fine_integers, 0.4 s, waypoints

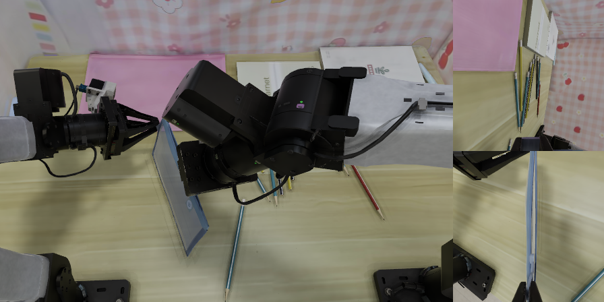R 158 94 160, 21 46 -86, 33 -86 -39, 5. L 296 180 99, 34 -86 -38, 14 -35 93, 16. Camera -52 59 596, 50 -3 -87, -4 -100 1
15806,9383,16035,-26378,-3802,-3886,464,29563,17953,9901,19324,3741,2451,1640

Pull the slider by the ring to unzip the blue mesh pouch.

10865,6892,16091,-26583,-3680,-3585,0,29697,17934,9945,19275,3865,2375,0
